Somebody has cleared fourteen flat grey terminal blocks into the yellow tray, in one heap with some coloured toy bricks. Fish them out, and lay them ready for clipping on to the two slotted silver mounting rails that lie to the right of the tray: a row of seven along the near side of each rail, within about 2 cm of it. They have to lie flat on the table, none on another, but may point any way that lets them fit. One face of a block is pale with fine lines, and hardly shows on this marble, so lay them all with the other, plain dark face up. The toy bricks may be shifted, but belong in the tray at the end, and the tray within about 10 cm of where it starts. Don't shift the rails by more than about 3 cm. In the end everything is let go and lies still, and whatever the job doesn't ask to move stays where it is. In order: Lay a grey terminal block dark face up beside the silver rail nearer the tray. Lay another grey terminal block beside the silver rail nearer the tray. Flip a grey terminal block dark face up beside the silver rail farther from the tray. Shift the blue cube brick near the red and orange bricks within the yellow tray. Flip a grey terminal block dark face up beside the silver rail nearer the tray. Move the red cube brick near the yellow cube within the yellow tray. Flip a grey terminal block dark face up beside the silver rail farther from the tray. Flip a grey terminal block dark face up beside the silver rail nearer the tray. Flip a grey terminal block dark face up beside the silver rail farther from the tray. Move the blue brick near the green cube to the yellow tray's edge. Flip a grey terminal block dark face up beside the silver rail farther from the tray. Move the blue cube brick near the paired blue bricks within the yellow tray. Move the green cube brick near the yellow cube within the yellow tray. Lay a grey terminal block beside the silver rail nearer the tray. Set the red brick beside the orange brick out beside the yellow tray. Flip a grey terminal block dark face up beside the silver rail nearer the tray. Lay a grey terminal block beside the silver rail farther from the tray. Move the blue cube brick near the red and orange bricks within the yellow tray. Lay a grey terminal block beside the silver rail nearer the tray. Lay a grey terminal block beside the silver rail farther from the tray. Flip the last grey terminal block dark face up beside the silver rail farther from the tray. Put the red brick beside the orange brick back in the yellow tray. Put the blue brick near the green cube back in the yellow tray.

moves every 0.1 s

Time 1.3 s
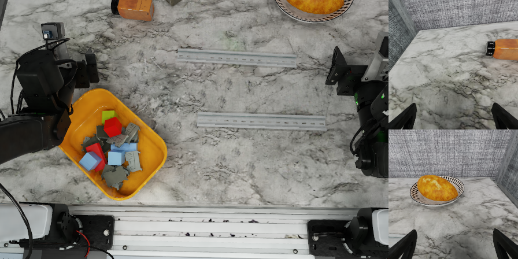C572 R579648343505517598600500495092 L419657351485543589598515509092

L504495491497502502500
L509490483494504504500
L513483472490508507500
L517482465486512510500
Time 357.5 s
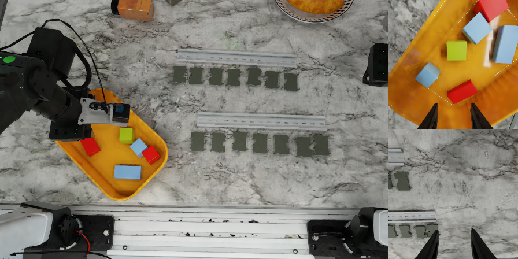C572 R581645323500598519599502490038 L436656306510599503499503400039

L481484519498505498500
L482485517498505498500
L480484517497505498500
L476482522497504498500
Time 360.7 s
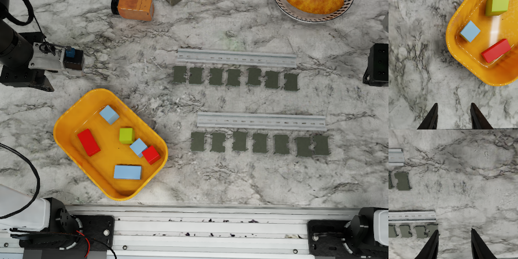C572 R581645323500598519599502490038 L418645326512599500494501400039

hold
hold
hold
hold
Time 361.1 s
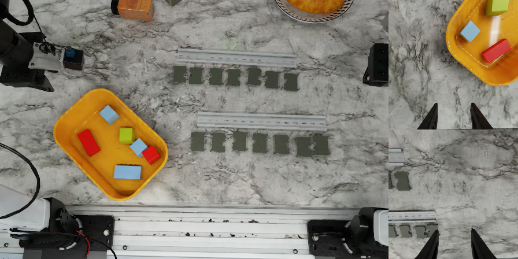C572 R581645323500598519599502490038 L418645326512599500494501400039

done
